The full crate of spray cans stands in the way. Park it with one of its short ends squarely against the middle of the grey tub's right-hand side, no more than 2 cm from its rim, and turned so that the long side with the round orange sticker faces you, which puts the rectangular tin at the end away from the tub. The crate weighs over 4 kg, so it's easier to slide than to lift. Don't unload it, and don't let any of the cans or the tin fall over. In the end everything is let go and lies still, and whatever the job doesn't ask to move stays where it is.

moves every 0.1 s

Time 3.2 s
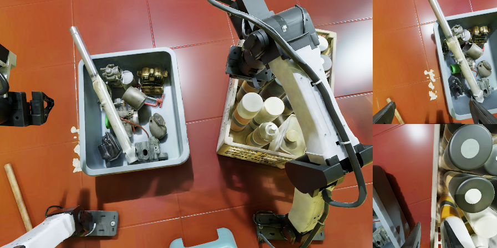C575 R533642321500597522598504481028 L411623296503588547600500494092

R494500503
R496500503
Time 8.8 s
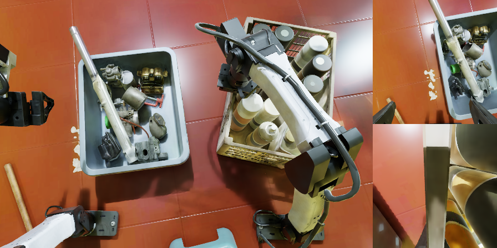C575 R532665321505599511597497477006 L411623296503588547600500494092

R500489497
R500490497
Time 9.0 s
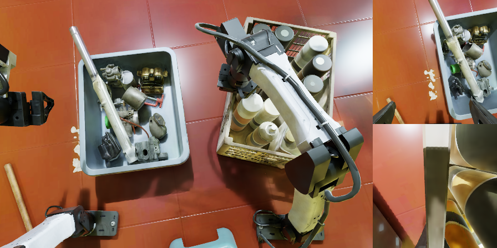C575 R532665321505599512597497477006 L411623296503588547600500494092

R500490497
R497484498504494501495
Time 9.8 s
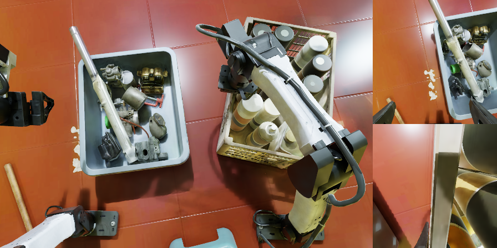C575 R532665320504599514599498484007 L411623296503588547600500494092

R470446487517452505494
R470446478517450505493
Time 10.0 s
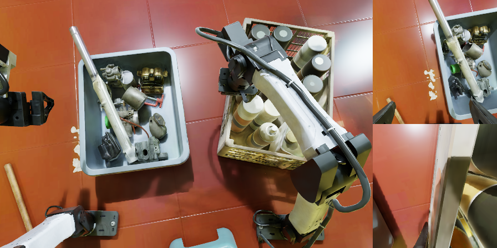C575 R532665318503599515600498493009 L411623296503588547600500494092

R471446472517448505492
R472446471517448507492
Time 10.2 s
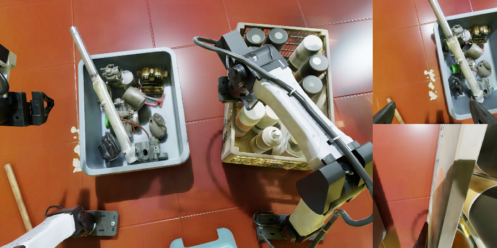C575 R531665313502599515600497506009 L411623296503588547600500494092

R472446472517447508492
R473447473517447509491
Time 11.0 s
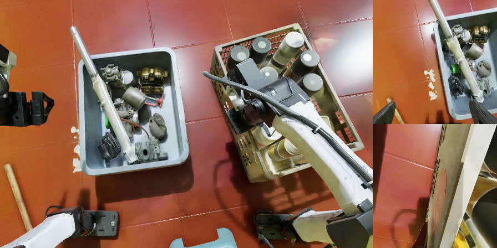C575 R536664295497599513588497548011 L411623296503588547600500494092

R483455482517441513490
R481456481516439513490
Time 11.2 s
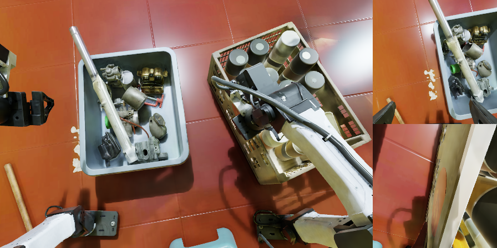C575 R540664292496599512582497557011 L411623296503588547600500494092

R479458480516438514490
R479459481516437515490
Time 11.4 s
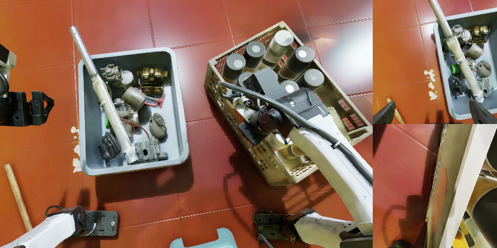C575 R542664288494599511574497567011 L411623296503588547600500494092

R479460482516436516490
R480461484516436516490
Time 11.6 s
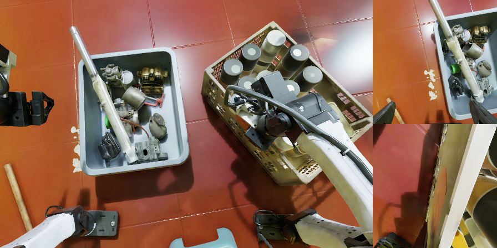C575 R545664286493599509565497576011 L411623296503588547600500494092

R480463485516435517490
R481464485515434517490
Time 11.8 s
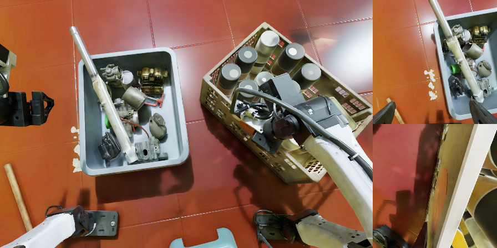C575 R548663284492599509558497581011 L411623296503588547600500494092

R482466485515433517490
R482468484515431518490
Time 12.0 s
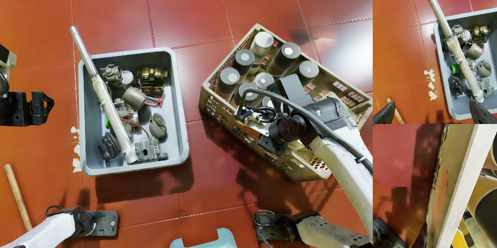C575 R551663282491599507547498588012 L411623296503588547600500494092

R483470483515430518490
R484471482515429518490
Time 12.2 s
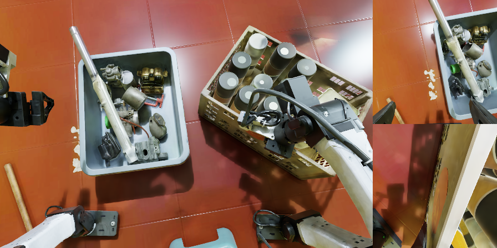C575 R554663280491599505537498593012 L411623296503588547600500494092

R484472481515428519490
R484473480514427519490
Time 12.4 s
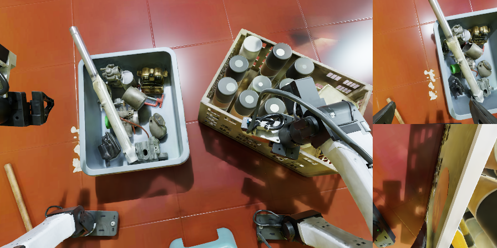C575 R556663279490599504527499596012 L411623296503588547600500494092

R484475479514427519490
R483476478513427519490
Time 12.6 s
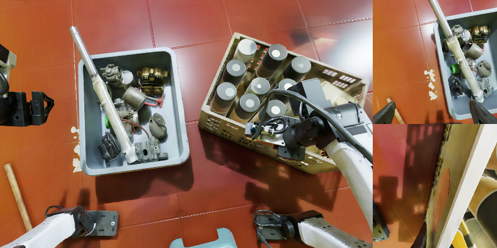C575 R559663278490599503518499598013 L411623296503588547600500494092

R482476479513429519490
R479477480512432520490
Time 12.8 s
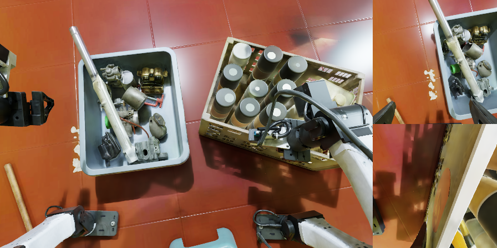C575 R561663276490599502508499600013 L411623296503588547600500494092

R477477481512435519490
R476478482511438519490
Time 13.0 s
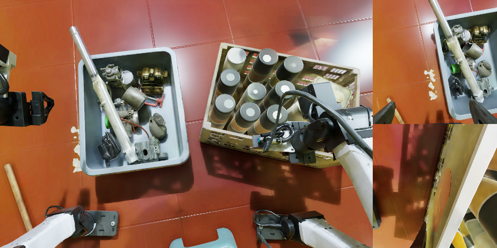C575 R563663275489599500498499600014 L411623296503588547600500494092

R474479484511441519490
R472479486511445519490
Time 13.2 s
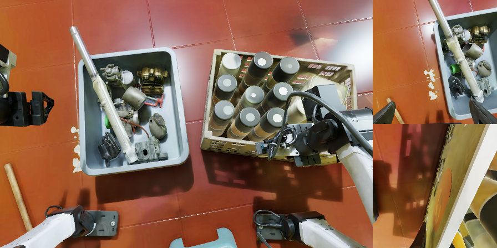C575 R564662273489599499488499599014 L411623296503588547600500494092

R470480488510448519490
R469481490509452519490
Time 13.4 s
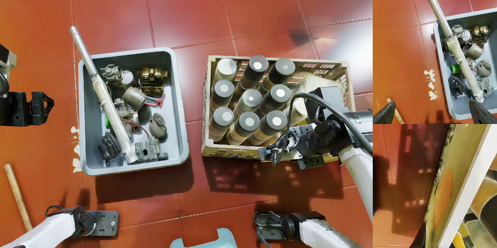C575 R565662272489599498480500598015 L411623296503588547600500494092

R468480492509456519490
R466480494509460519490
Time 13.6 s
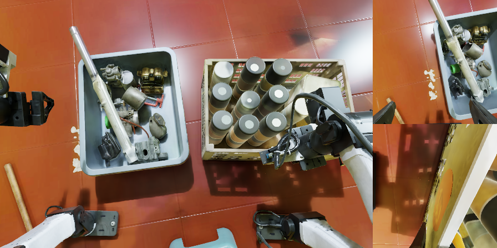C575 R565662271489599498476500597015 L411623296503588547600500494092

R466480495509462519490
R465480495509464519490
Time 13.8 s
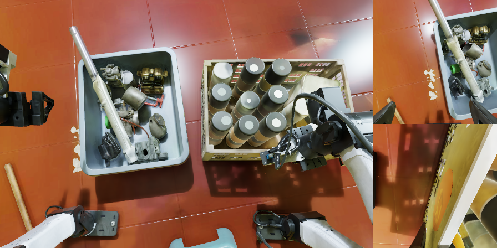C575 R566662271489599498475499597015 L411623296503588547600500494092

R465480495509464519490
R465480495508464519490
R465480495508464519490
R465480495508464519490
R465478504510468520490
R464476513512472520490
R459473522514470521490
R455471531516469521490
R452471534515467521490
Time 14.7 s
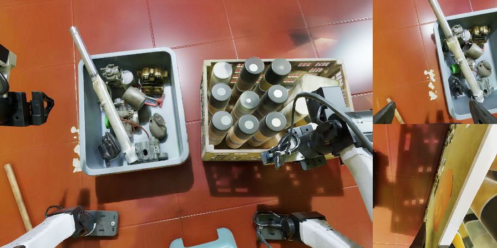C575 R565662272489599498474500597015 L411623296503588547600500494092

R449472537515465521490
R448474538514465520490
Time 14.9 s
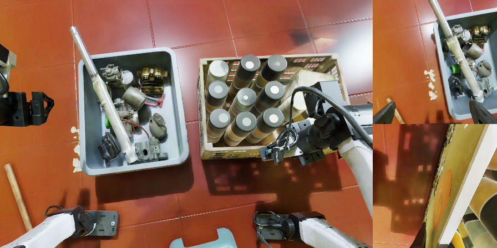C575 R564662275489599498472499596014 L411623296503588547600500494092

R447475536514465520490
R447475534513465520490
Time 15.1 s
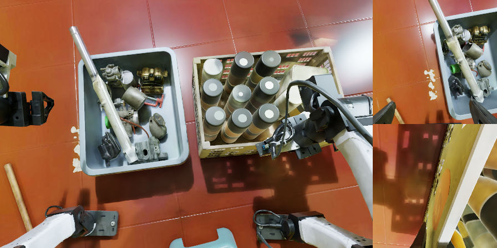C575 R563662279489599498468499595014 L411623296503588547600500494092

R448475533513466519490
R449476531512466519490
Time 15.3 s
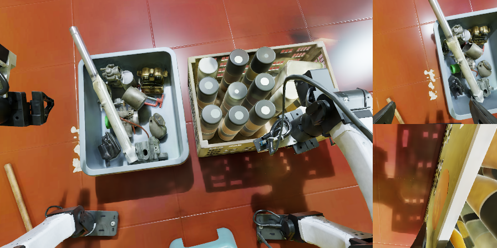C575 R561662282488599498466498594013 L411623296503588547600500494092

R449477530511467518490
R451478528510468518490
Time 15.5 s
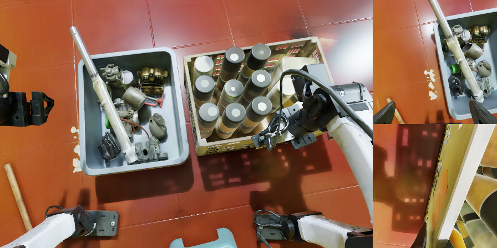C575 R560662284488599497464498593013 L411623296503588547600500494092

R452479525509468517490
R453479523509469517490
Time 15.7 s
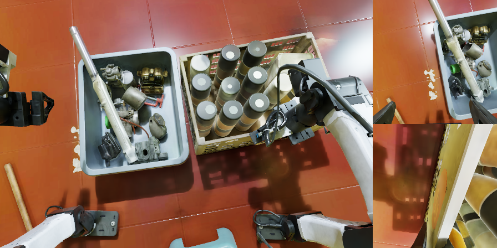C575 R559662287488599497461498592012 L411623296503588547600500494092

R455480521509471517490
R456481520509471517490
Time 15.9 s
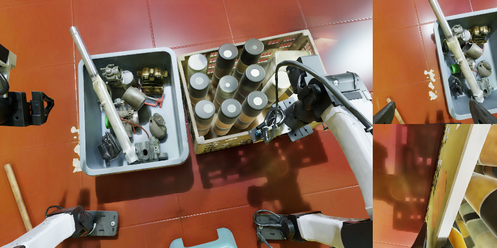C575 R559662288489599497460499592012 L411623296503588547600500494092

R456481520509472516490
R453481518508478518490
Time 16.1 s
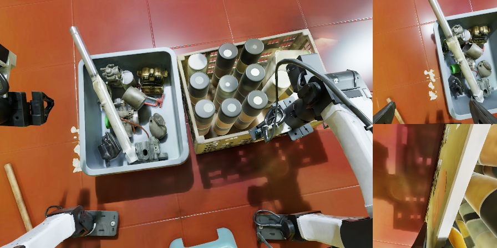C575 R559661288489599496460499592012 L411623296503588547600500494092

R449482515507484520490
R446482512506491521490
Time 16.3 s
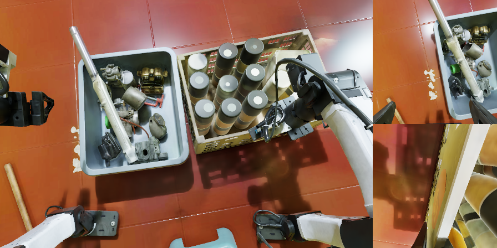C575 R559661289489599496462500592011 L411623296503588547600500494092

R442481509505498523490
R439481506503502525490
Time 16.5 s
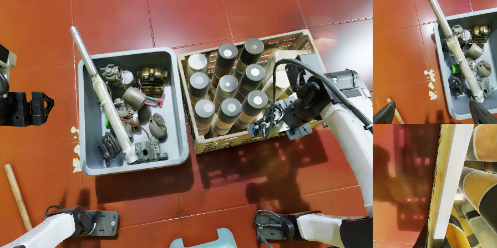C575 R558661289490599496469501595009 L411623296503588547600500494092

R436480504503502527491
R436480504504499528493
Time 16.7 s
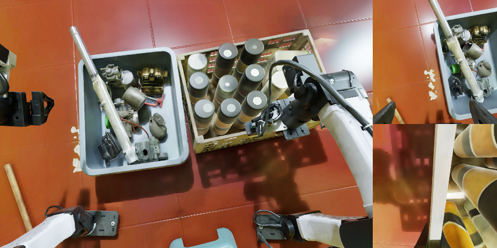C575 R558662288491600496476501597007 L411623296503588547600500494092

R435478502503500529493
R433477500502501531494
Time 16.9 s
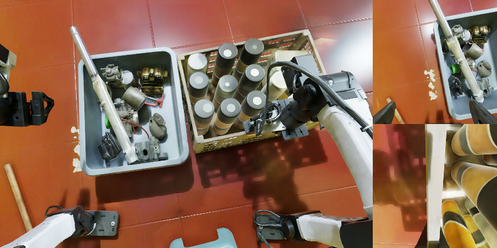C575 R558662289492600498480501598006 L411623296503588547600500494092

R431477499501503533494
R431477497500505534494
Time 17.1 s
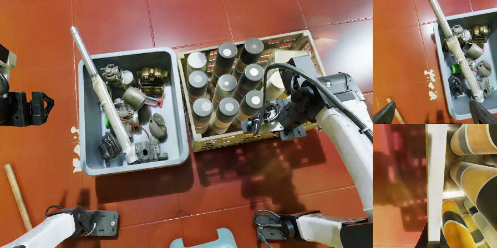C575 R556662289492600499482499598006 L411623296503588547600500494092

R432476496499506534495
R436477495498504533495
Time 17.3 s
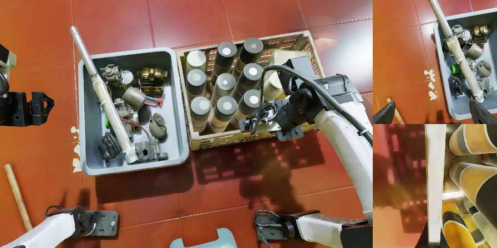C575 R555662289491600500485498599006 L411623296503588547600500494092

R438477496498502533495
R440477496498501532495
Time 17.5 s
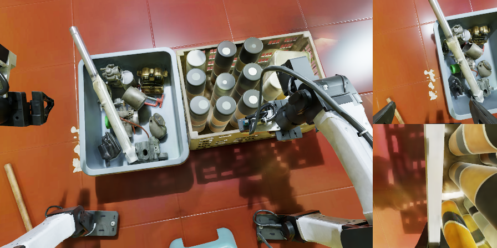C575 R554662289490600501486498599006 L411623296503588547600500494092

R441477496498500532495
R441476496499500532495
R441477496499500532495
R441477496498500532495
R441477496498500532495
R441476496498500532495
R451482497499500527495
R461487498499500522495
R470492498499500516495
R479496499499500511495
R488501500500500506514
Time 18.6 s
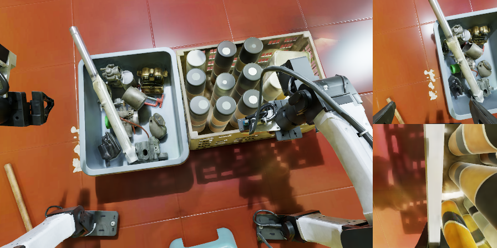C575 R554662289490599501486498599007 L411623296503588547600500494092

R498506500500500501512
R498504500499500501508
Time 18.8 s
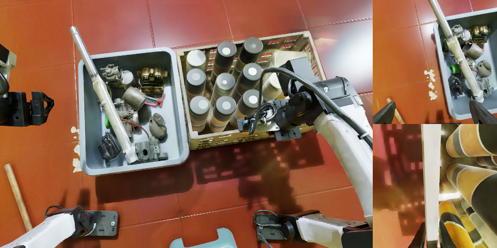C575 R554661289489599503486495599017 L411623296503588547600500494092

R500504498
R499495499
